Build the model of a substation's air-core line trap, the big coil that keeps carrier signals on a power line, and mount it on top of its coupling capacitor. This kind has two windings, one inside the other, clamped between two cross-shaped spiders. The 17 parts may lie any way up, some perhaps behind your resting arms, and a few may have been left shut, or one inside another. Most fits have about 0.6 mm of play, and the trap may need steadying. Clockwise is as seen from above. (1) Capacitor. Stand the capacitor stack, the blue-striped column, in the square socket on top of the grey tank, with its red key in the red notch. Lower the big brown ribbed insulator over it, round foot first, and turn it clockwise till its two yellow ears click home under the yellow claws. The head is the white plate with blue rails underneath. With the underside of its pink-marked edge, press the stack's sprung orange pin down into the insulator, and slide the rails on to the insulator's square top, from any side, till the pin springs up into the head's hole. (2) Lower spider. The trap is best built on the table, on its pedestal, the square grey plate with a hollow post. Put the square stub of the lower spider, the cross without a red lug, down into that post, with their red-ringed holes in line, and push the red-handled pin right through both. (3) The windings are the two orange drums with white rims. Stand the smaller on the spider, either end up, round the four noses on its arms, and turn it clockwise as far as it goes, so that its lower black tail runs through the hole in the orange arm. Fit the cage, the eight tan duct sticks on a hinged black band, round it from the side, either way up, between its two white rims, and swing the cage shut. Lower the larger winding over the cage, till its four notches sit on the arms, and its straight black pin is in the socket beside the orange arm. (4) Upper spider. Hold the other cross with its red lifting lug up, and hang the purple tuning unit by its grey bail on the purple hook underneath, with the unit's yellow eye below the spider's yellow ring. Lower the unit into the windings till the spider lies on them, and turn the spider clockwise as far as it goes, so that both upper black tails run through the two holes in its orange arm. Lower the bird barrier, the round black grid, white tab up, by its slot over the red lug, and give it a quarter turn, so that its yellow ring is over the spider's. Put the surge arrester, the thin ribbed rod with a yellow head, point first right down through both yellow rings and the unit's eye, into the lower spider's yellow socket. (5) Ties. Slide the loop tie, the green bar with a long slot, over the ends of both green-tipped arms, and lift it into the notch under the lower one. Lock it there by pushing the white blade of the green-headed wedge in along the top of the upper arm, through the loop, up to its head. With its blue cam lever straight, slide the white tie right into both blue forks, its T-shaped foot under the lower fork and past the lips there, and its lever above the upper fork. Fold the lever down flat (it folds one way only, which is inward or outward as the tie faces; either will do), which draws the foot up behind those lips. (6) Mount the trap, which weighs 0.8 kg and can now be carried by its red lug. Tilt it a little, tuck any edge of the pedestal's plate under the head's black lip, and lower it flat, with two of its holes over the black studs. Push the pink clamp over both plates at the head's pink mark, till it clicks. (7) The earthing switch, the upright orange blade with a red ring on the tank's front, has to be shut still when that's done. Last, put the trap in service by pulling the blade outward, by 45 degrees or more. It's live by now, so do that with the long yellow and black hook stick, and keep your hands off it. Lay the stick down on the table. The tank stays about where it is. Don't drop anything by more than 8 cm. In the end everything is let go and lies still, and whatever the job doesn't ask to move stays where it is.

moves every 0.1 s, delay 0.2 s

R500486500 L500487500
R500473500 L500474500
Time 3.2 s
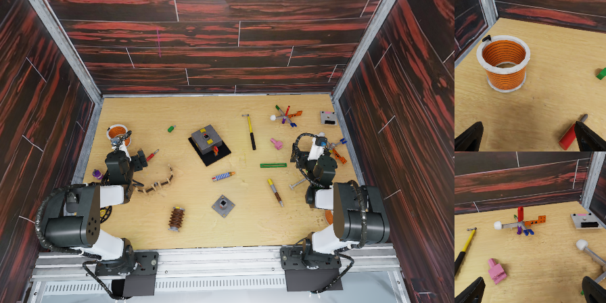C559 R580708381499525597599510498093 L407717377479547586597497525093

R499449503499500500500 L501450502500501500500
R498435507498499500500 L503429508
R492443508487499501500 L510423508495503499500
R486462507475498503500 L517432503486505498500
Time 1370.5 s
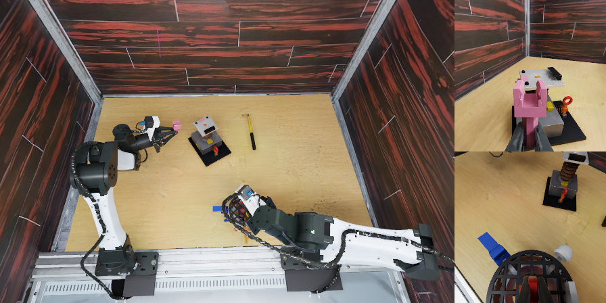C559 R516692317446560559571494570008 L455701392592500539539501408013

R488445507506502515493
R488451507506502515493
R489457507506502515493
R489459507506502515493
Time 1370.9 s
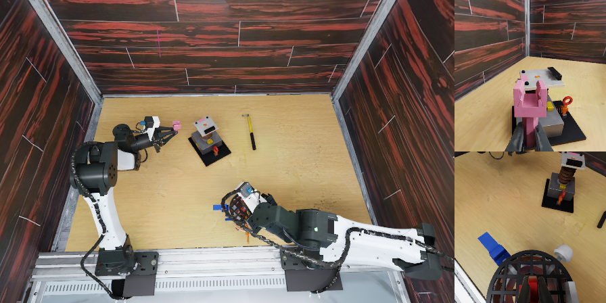C559 R516687317447561559571494570008 L455701392592500539539501408013

R488457507507502516493
R488457508507502516493
R488457508507502516493
R488457508507502516493
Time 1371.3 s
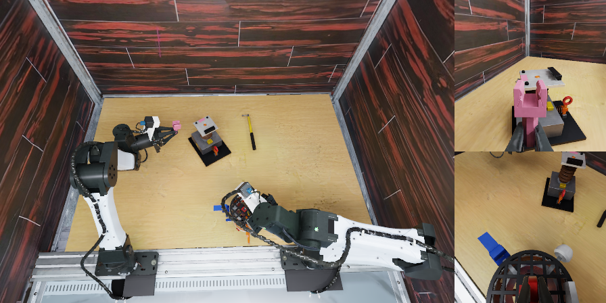C559 R516688317447562559571493570008 L455701392592500539539501408013

R488457508507502516493
R488457508507502516493
R488458507507502516493
R489462507506502515493
R490470507505503512493
R492479506504503509493
R493483506504503508493
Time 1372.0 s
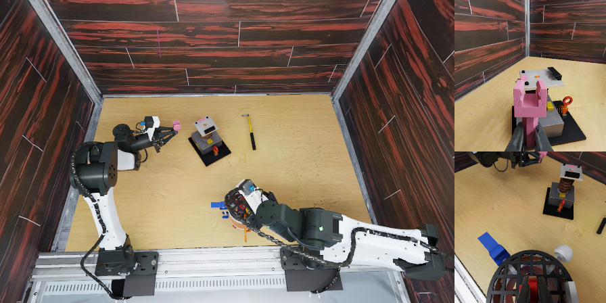C559 R515682317443557560571496571008 L455701392592500539539501408013

R493484506504503508493
R493484506504503508493
R493484506504502508493
R493484506504502508493
R493484505504502508493
R493484505503502508493
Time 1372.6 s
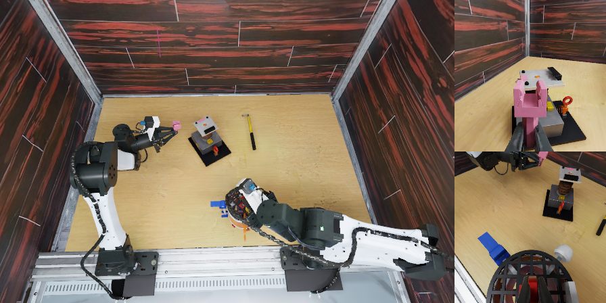C559 R515681317443556560571496571008 L455701392592500539539501408013

R493484505503503508493
R493484505503503508493
R493484505503503508493
R493484506503503508493
R493484506503503508493
R493484505503502508493
R493484505503502508493
R493485505503502508493
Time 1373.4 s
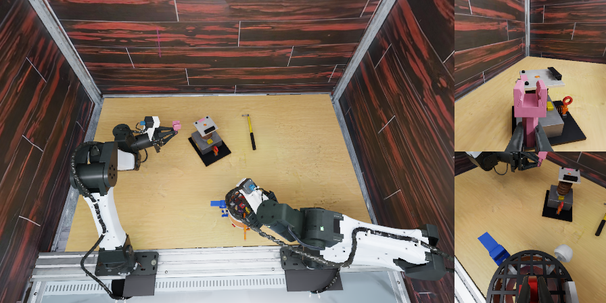C559 R515681317443556560571496570008 L455701392592500539539501408013

R490472508503503509493
R487459512503504509493
R481448518503505509493
R478445522503504509493
R476451525502504507493
R476459526501502504493
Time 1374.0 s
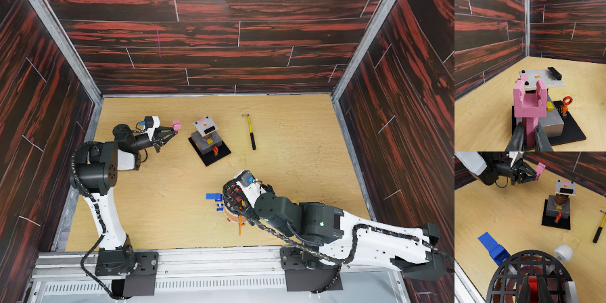C559 R511671321443552563573499568008 L455701392592500539539501408013

R474464526501501503493
R473465527500499503493
R472466528501499504493
R472465530501499505493
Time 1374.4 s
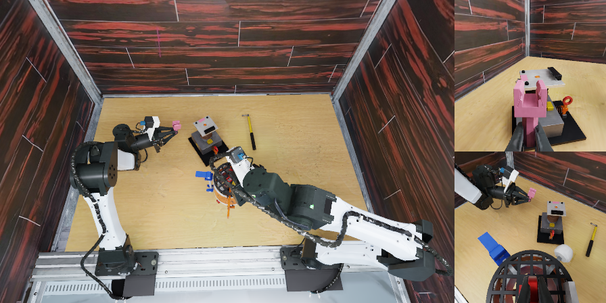C559 R504658330446550568578499563008 L455701392592500539539501408013

R473468531502498506493
R474470532502498506493
R480477522502497505493
R480477524502497506493
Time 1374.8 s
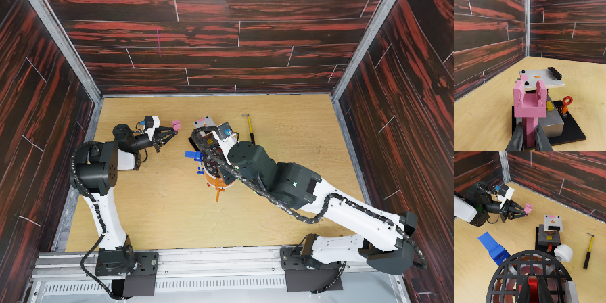C559 R497650342449550570580499560008 L455701392592500539539501408013

R480475526502497506493
R482476523502497507493
R482475527504497507493
R482476529504497507493
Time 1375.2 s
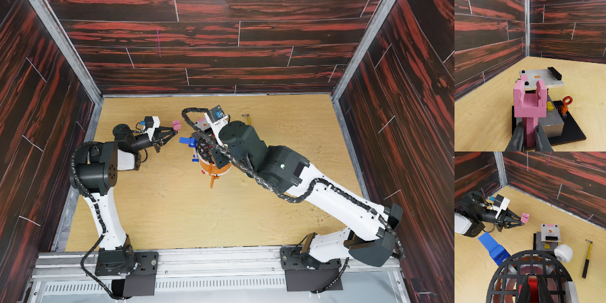C559 R493647351450551570581499558008 L455701392592500539539501408013

R482476525504497508493
R482476530505497508493
R483476532505497508493
R484475526505496508493
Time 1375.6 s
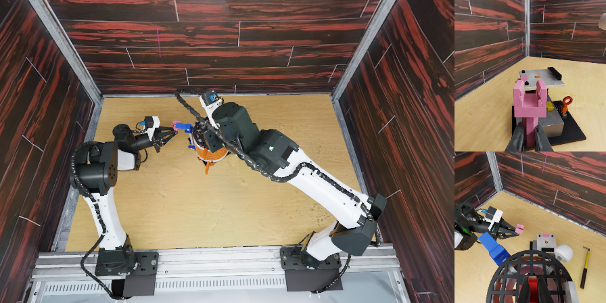C559 R490645361452551572583499556008 L455701392592500539539501408013

R486475530506497509493
R487476532506497508493
R487476527506496509493
R488477532507496509493
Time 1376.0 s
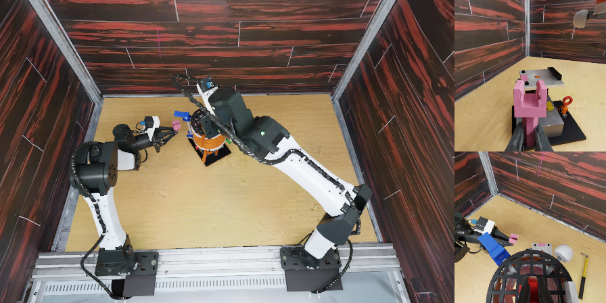C559 R488644371453550573584498555008 L455701392592500539539501408013

R489478534507496508493
R488476527507496509493
R489476531508496509493
R491478528508496509493
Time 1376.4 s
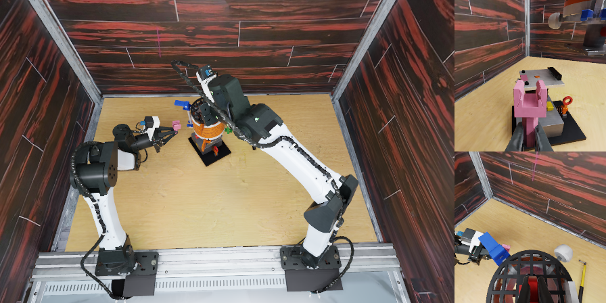C559 R487645382455550574585498553008 L455701392592500539539501408013

R490476526509495509493
R490477525509495509493
R489477521509495509493
R487474518510495510493
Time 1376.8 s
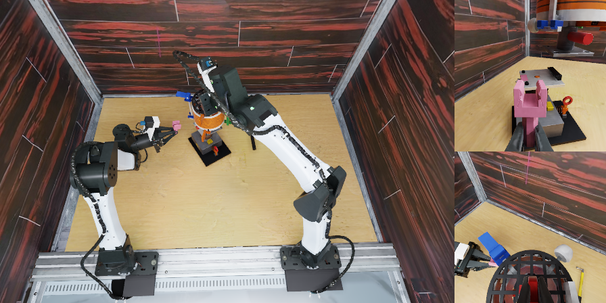C559 R487647392456550575586498551008 L455701392592500539539501408013

R487470513510495510493
R485469510510495511493
R485468509510494511493
R485469508510495511493
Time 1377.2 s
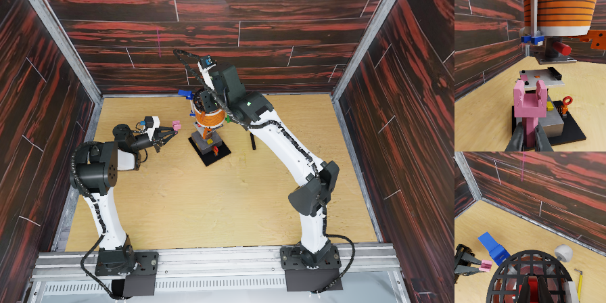C559 R487651397458551575586497551008 L455701392592500539539501408013

R486469507510495511493
R486470508510495511493
R486470509510495511493
R486469509510495511493
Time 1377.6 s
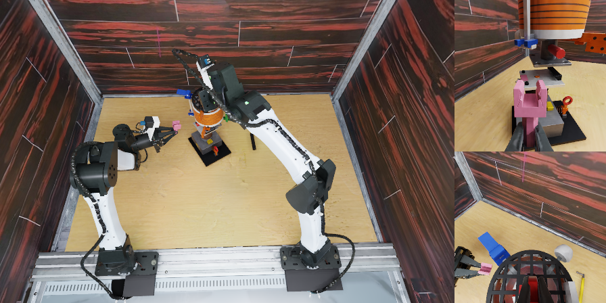C559 R486652398457551574586497551008 L455701392592500539539501408013

R487468507511495511493
R488465505511495511493
R489464503511495511493
R489465502510495510493
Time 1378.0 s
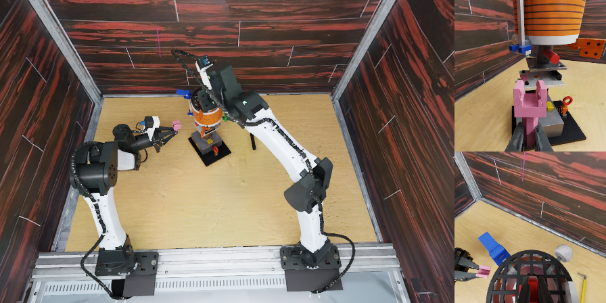C559 R485653400457551574586498552008 L455701392592500539539501408013

R490466502510495510493
R490467502509495510493
R490466502509495510493
R490467502509496510493
R490467502509496510493
R490467502509496510493
R490467502509496510493
R490467502509496510493
R490467502509496510493
R490467502509496510493
R490468502509496509493
R492471502509497509493
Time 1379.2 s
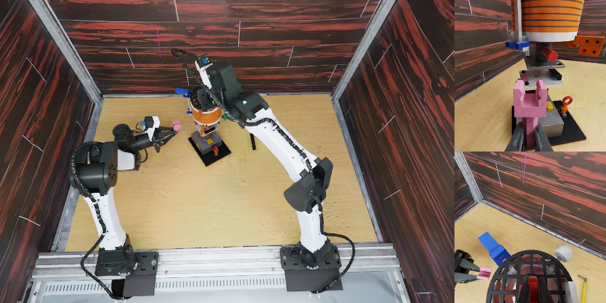C559 R484652400455550575585498552008 L455701392592500539539501408013

R494475502508498507493
R496480502506498506493
R497483501505499505493
R498484501505499504493
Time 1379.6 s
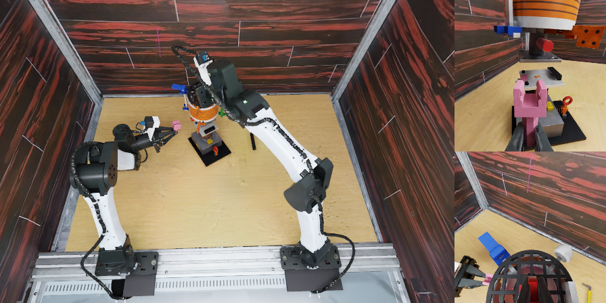C559 R483649401452545575584500554008 L455701392592500539539501408013

R498484501505499504493
R498484501505499504493
R498483501505499504493
R498484501505499504493
R498484501505499504493
R498484501505499504493
R498484501505499504493
R498484501505499504493
R499484501505499504493
R499486501504500504493
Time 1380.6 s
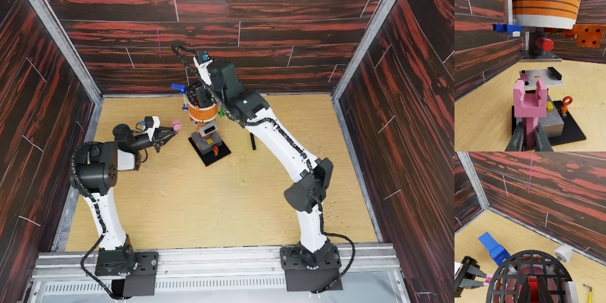C559 R482649401451545575584500555008 L455701392592500539539501408013

R500487500504500503493
R500488500503500503493
R500488500503500503493
R500488500503500503493
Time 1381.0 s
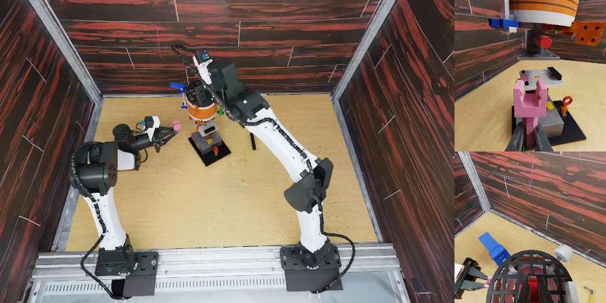C559 R482648401450544575583500555008 L455701392592500539539501408013

R500488500503500503493
R500488500503500503493
R500488500503500503493
R501488501503501503493
R501488501503501503493
R501489500503501502493
R500489500504500502493
R500489501504500502493
R500489500503501503493
R501489500503501502493
R501489501503501502493
R501489500503500502493
R500489500503500502493
R501489500503501502493
R500489500503501502493
R500489500503501502493
R500489500503501502493
R500489500503500502493
R500489500503501502493
R500489500503501502493
R500489500503500502493
R500489500503500502493
R500489500503501502493
R500489500503501502493
R500489500503500502493
R500489500503500502493
R500489500503500502493
R500489500503501502493
R500489500503501502493
R500489500503500502493
R500489500503500502493
R500489500503501502493
R500489500503501502493
R500489500503501502493
R501497500503500502493
R501503501503500502493
R501505500503500501493
R501504500504500502493
R501501500505500503493
R502496500507500504493
R502492500508501505493
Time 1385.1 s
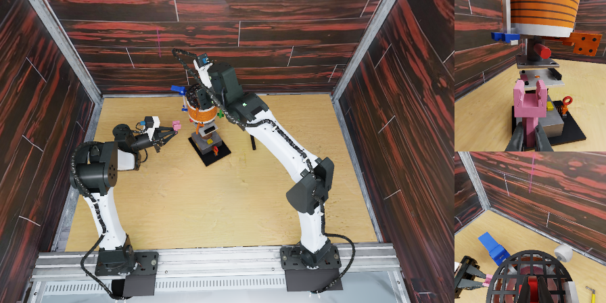C559 R482652401450544575583501555008 L455701392592500539539501408013

R502490501508501505493
R501490501507501504493
R501492501506501504493
R501495501505501503493
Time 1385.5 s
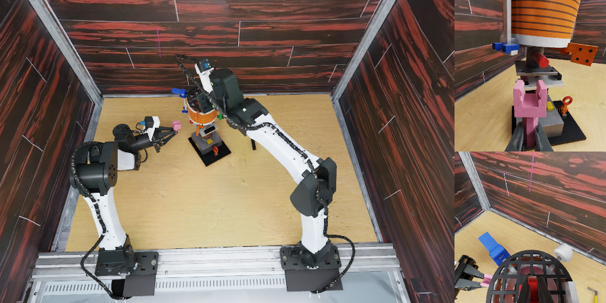C559 R482654400449541576583501555008 L455701392592500539539501408013

R502498500504501502493
R502498500504501502493
R502498500504501502493
R502496499504501502493
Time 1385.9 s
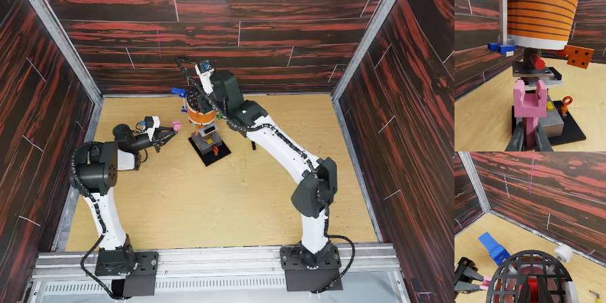C559 R482655401449540576583501555008 L455701392592500539539501408013

R502493499504501502493
R502491499504501502493
R503490499504501502493
R503490499504501502493
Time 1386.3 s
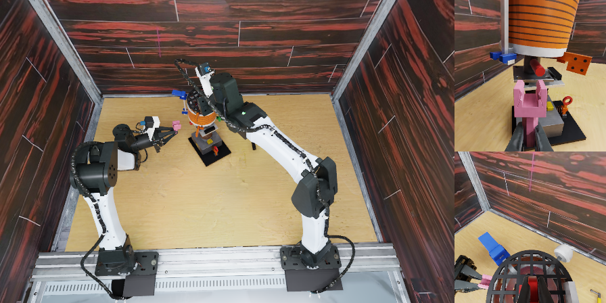C559 R482657401449540576583501555008 L455701392592500539539501408013

R502490499504501502493
R502491499504501502493
R502492500504501502493
R502492500504501502493
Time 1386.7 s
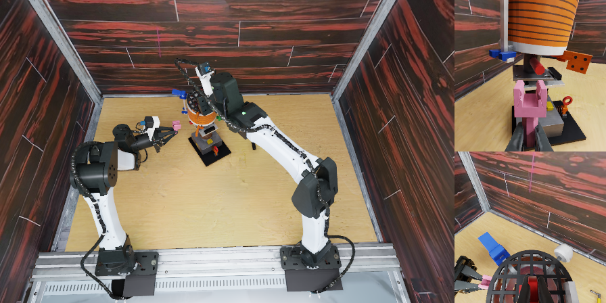C559 R482656401449540576583501555008 L455701392592500539539501408013

R502492499503501502493
R502493499503501502493
R503493499503501501493
R503493499503501501493
R503494499503500502493
R504494499503500502493
R505495499504500502493
R505495499504500502493
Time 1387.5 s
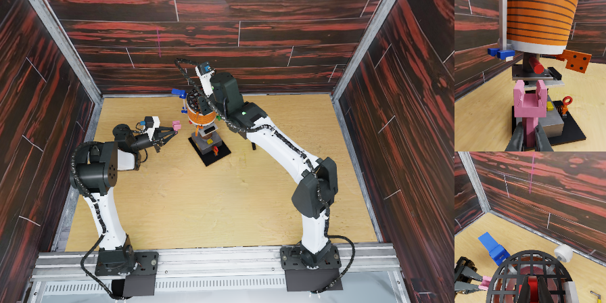C559 R482656401449539576583501555008 L455701392592500539539501408013

R503495499504500502493
R502494499504500502493
R501493499504500502493
R502494499504500502493
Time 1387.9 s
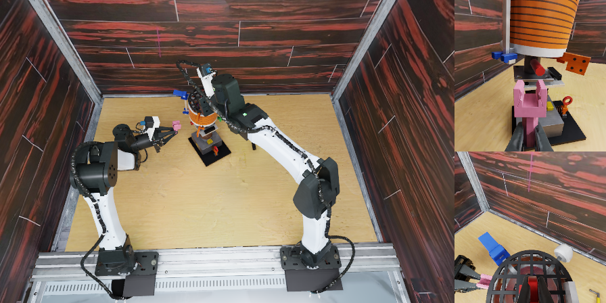C559 R483657401449539577584501555008 L455701392592500539539501408013

R502494498504499502493
R502494498503499502493
R501494498503500502493
R501493499503500502493
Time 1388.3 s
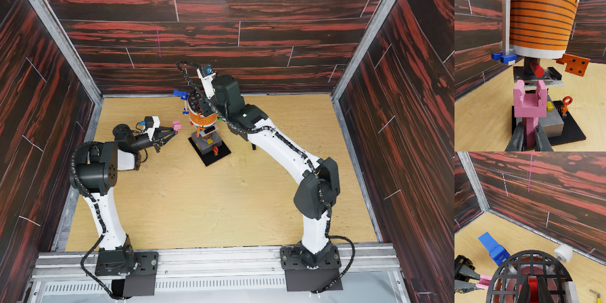C559 R483658401449539577584501555008 L455701392592500539539501408013

R501493499503500502493
R501493499503500502493
R501493499503500502493
R501493499503500502493
R501493499503500502493
R500492500503500502493
R499492501504499502493
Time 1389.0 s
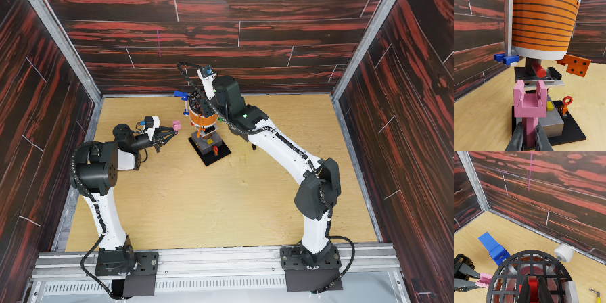C559 R483658400449539577584501555008 L455701392592500539539501408013

R498493502504500502493
R498493502504500502493
R498492503503500503493
R498492503503500503493
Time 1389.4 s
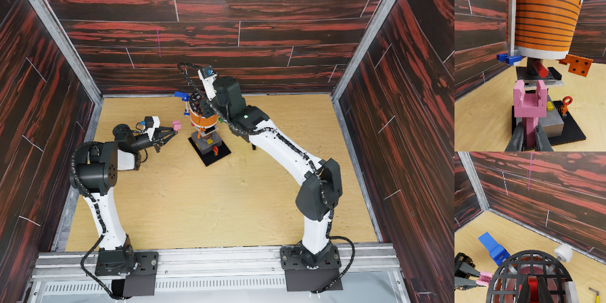C559 R484658400449539577583501555008 L455701392592500539539501408013

R498492503503500502493
R497492501504500502493
R496493499504499502493
R496493498504499502493
R497493498504500502493
R497494498504500502493
R498495499503500502493
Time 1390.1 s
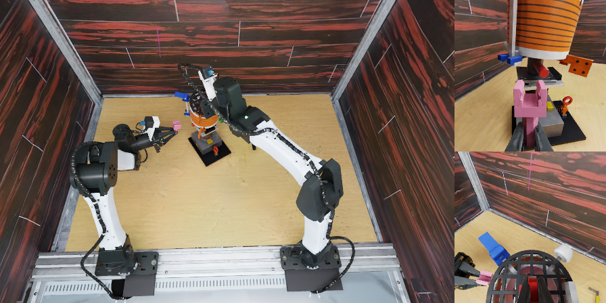C559 R484658399449539577583501555008 L455701392592500539539501408013

R499496500503500501493
R498496500
R498497499
R498498499
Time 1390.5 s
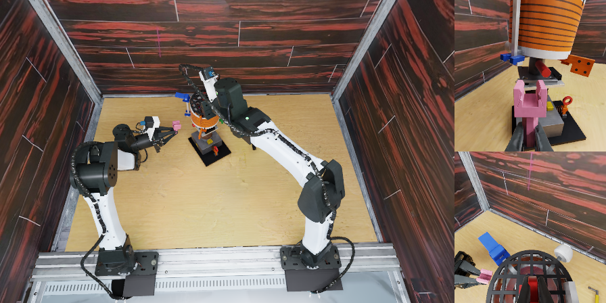C559 R485658399449539577583500555008 L455701392592500539539501408013

R499499499501500500493
R499500499
R498502499
R499503498500500499493
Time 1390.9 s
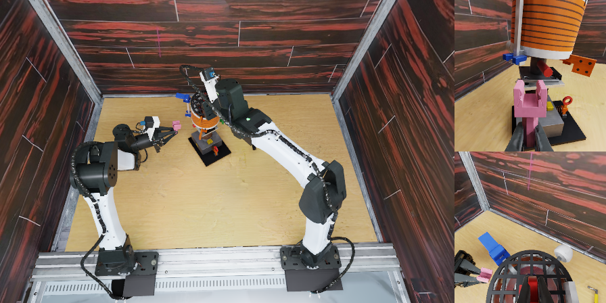C559 R485658398449538577583500555008 L455701392592500539539501408013

R499503498
R498503499
R498503499
R498503499
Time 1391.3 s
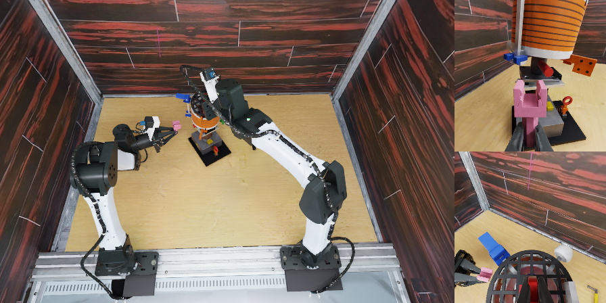C559 R485658398449538577583500555008 L455701392592500539539501408013

R498503499
R498503499
R498503499
R498503499
R499503499
R499503499
R499502499
R499502500
R499502500
R497502500
R496502500
R495501500499500500493
R494501500
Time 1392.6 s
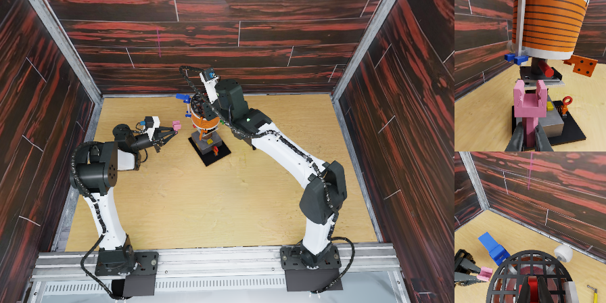C559 R485658397449539577583500555008 L455701392592500539539501408013

R494501501498500500493
R494502502
R496502503497500499493
R497503505497500499493
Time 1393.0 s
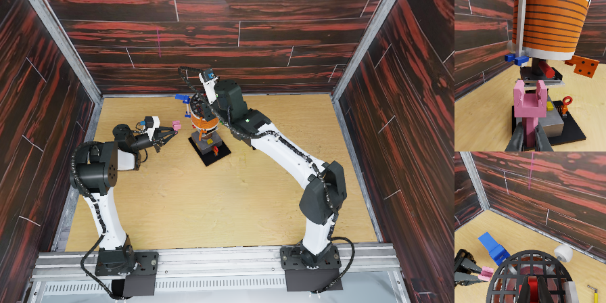C559 R485658397449539577583499555008 L455701392592500539539501408013

R496503506497500499493
R495506506496500499493
R495506507496500499493
R495506507496500499493
